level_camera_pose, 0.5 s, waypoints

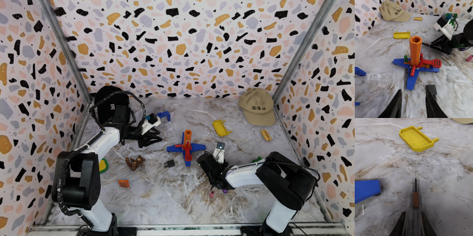R 208 843 470, 20 55 81, 97 1 -24, 18. L -66 701 497, 84 48 24, 28 -3 -96, 31. Camera 867, 2 76 65, 100 -3 0
R552711367520555581597501476018 L484675374584548524528497404031

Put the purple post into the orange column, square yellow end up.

R564703356512596527592500461027 L484675374584548524528497404032
